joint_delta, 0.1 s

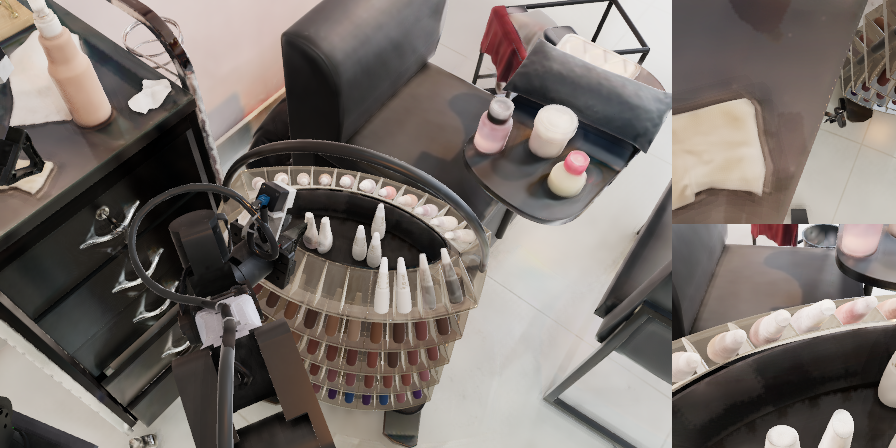R joints 43 106 54 18 52 28, 411 -26 810, 91 -22 -34, -24 -97 0, 23. L joints 13 78 99 -85 5 11, 278 281 996, 45 1 -89, 2 -100 0, 92. Camera 6 -242 1522, 51 19 -84, 35 -94 0

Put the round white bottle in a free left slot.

R474515512519468466499
